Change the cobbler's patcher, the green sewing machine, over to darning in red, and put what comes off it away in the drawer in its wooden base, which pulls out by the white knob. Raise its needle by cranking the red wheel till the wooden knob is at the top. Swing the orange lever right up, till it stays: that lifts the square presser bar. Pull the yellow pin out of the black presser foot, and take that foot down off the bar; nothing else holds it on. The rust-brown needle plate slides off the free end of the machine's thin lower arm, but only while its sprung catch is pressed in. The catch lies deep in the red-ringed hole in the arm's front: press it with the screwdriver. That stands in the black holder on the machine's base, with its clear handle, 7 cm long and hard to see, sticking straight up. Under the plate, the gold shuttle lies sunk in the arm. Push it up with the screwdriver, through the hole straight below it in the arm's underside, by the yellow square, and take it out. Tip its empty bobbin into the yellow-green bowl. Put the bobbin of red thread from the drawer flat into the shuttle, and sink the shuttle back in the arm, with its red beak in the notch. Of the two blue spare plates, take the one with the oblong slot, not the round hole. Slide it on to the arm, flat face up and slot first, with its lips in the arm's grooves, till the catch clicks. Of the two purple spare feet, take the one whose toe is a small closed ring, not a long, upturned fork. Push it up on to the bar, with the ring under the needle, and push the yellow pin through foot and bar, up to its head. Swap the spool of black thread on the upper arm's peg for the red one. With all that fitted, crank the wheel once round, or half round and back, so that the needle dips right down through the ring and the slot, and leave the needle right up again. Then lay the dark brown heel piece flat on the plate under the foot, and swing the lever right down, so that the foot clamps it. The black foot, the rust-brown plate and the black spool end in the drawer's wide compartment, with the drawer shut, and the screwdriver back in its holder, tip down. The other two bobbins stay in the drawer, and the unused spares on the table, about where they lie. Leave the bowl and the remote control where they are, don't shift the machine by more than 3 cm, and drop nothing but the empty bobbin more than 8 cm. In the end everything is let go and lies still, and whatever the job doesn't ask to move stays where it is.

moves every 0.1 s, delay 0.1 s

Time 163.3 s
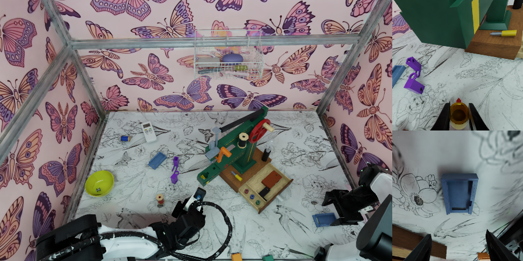C551 R613707320474597498507500400064 L496699335526543586589524461023

L530480504504507491490
L529479504505507491490
L528479504505506491490
L528480503505506491490
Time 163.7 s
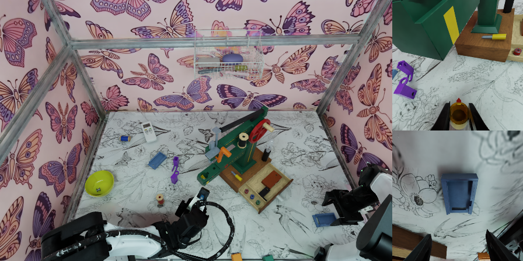C551 R613707320474597498506500400064 L500700334531543585588522457023

L526480503505506491490
L524479504505505491490
L520479504505504492490
L518480504504503492490
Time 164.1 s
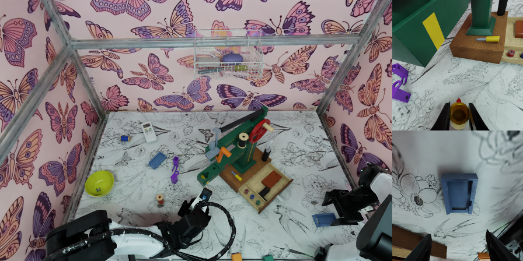C551 R613707320474597498506500400064 L503700334534543584587520455023

L518480504504503493490
L517480504504503493490
L515482504504503493490
L510488502503502495490
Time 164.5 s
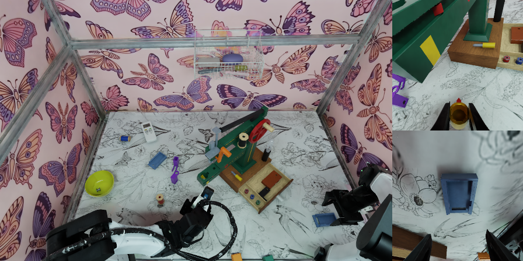C551 R613707320474597498506500400064 L505697335537540584587518453023

L505494501502501497490
L503496501
L501498501
hold
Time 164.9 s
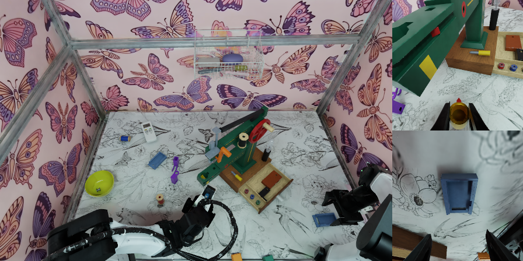C551 R613707320474597498506500400064 L507695335539537584586516453023

hold
R500500499 L512503499500504499490
L525505498499508497490
L536506497499511495490
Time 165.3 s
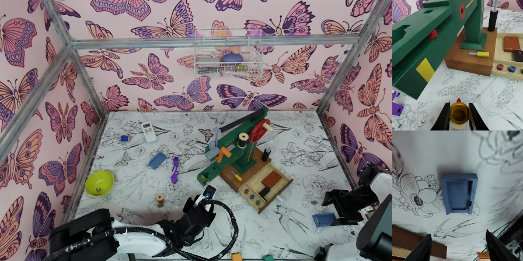C551 R613707320474597498506500400064 L509695335541537584586516451023

L541503496499513492490
L544502496500514490490
L547503495500515489490
L543503495500514490490
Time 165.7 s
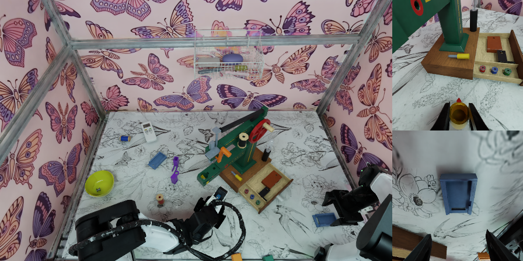C551 R613707320474597498506500400064 L521700335552537577580511441023

L542504493500515490490
L538503493500514490490
L531503494500512491490
L524505495500510492490
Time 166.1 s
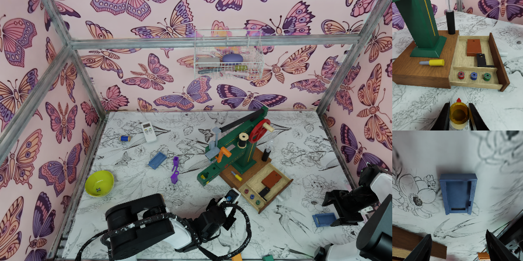C551 R613707320474597498506500400064 L533704334564534569572505431023

L519505496501508493490
L516506497501506494490
L512504498501505495490
L508502499501503495490
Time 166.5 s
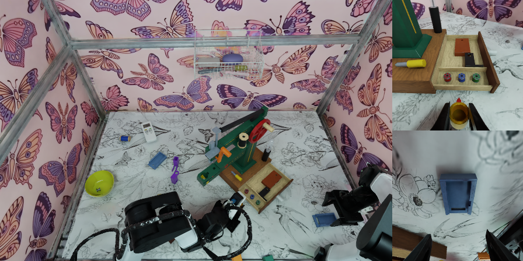C551 R613707320474597498506500400064 L538708333570532564567502426023

L505501500501502496490
L502504500501501497490
L501505500
L500506501
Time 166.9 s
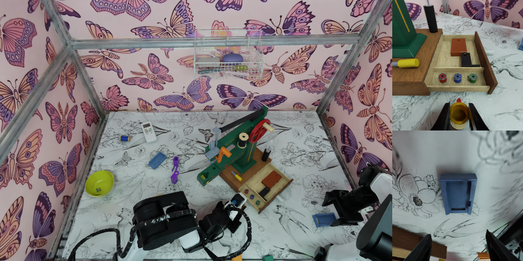C551 R613707320474597498506500400064 L540710332572530563565501424023

L500504501
hold
hold
hold
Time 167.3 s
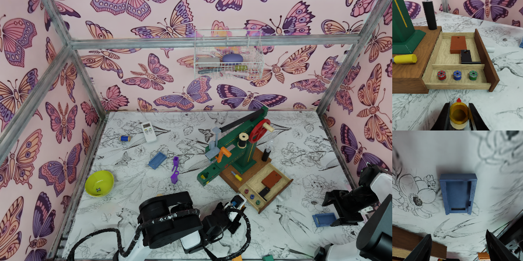C551 R613707320474597498506500400064 L540712332572530563565501424023

hold
hold
hold
L499502499
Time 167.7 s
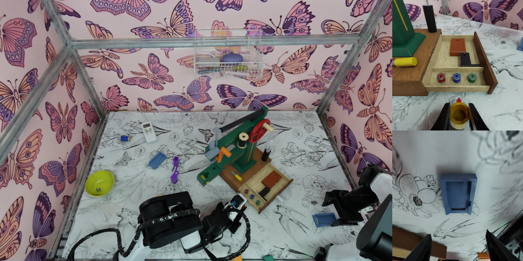C551 R613707320474597498506500400064 L540711332573528562565500424023

L499502499
L499502499
L498502500
L498502500
L498502500
L499502499
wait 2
L499504499
L500507498
L500508498
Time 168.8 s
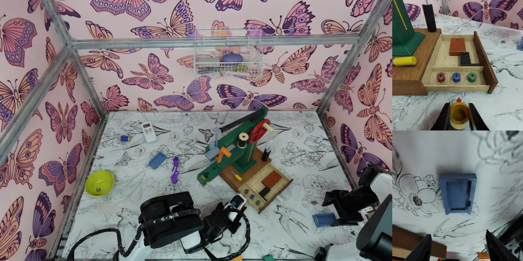C551 R613707319474597498506500400064 L540712332573528562565500424023

L500508499
L501506499500500500490
L502505499
L502502499
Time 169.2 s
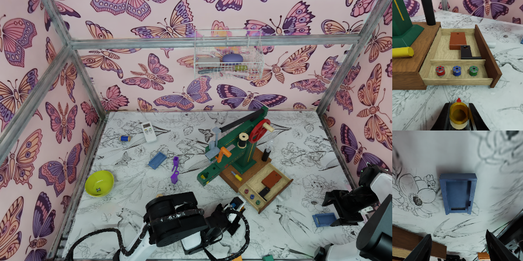C551 R613707319474597498506500400064 L540715332572530562565501424023

L502501499
L502501499
L502501499
L502501499
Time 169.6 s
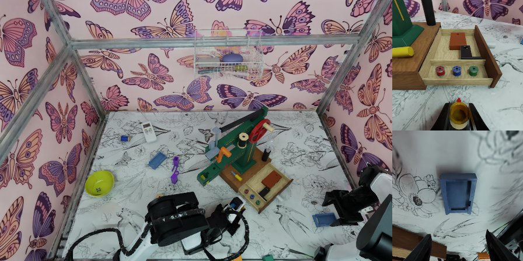C551 R613707319474597498506500400064 L540715332573529562565501424023

L502501499
hold
hold
hold
hold
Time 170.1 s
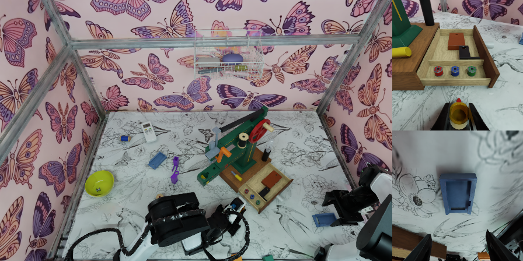C551 R613707319474597498506500400064 L540715332573529562565501424023

hold
hold
L499501501500500500516
L499501501500500500516
L499501500500500500512
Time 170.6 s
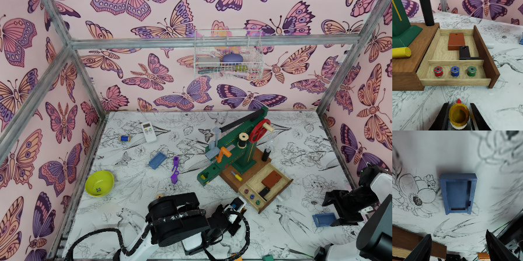C551 R613707319474597498506500400064 L541716332573529562565501424032

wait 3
L494487496
L488476491
L486471492496499501500
L489468496493498502500
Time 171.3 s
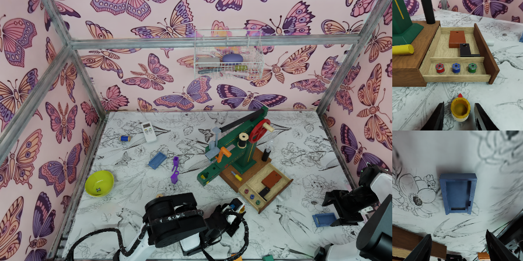C551 R613707319474597498506500400064 L538714330573530562565501424038

L494479501489496504500
L493494503485495508500
L496502506484494509494
L497502509484492509494
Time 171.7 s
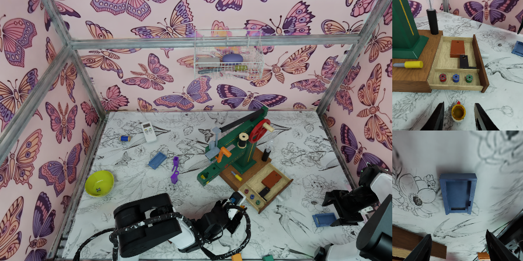C551 R613707319474597498506500400064 L538705330572534561566497425038

L497500511485491509494
L498498512486490509500
L498497514486489509500
L497496515487488509500
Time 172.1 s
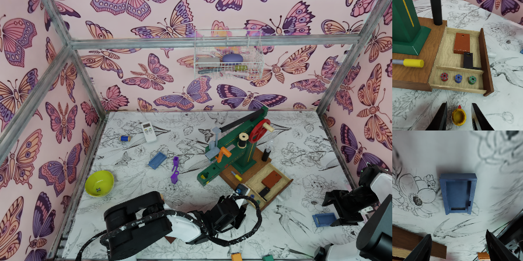C551 R613707319474597498506500400064 L540704333564549560572492431030

L497495516488487509500
L496496517488486510500
L496499516489486511495
L495505516489486512495
